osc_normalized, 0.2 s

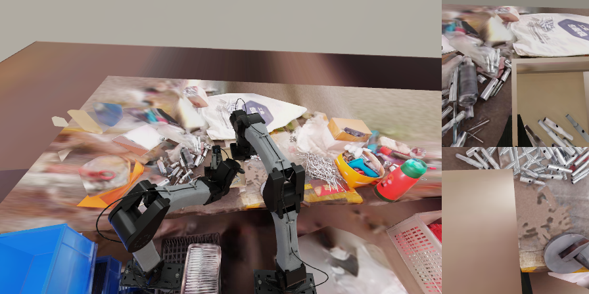R 418 -70 150, 14 -1 -99, 20 -98 4, 4. L 397 43 145, 89 19 -41, 21 -98 -1, 3. Camera -116 -3 831, 66 3 -75, 6 -100 2

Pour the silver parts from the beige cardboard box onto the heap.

[0.031, -0.049, 0.109, 0.020, -0.166, -0.033, 1.00, 0.078, -0.042, 0.084, 0.019, -0.128, -0.039, 1.00]
